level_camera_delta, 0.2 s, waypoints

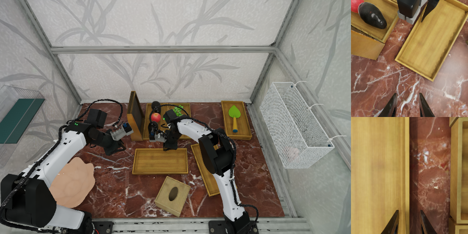R -56 855 505, -40 92 0, -1 0 100, 29. L -243 723 431, 43 87 25, 51 0 -86, 29. Camera 886, 0 77 64, 100 0 0

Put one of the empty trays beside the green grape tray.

R500509498500501500499 L501501500500500500499
